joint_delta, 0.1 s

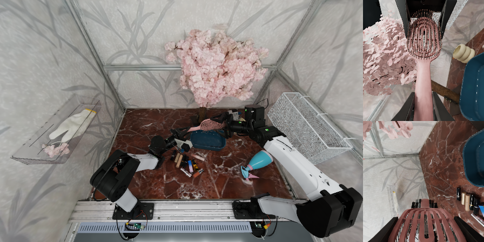R joints 13 77 68 -25 -41 67, 343 -111 294, 47 78 -41, -22 -35 -91, 71. L joints -29 97 35 74 28 60, 341 18 244, 52 -84 18, -26 -36 -90, 26. Camera -54 58 797, 64 0 -77, 0 -100 0

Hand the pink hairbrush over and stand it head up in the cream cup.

R500500500500500500459 L500500500500500500474
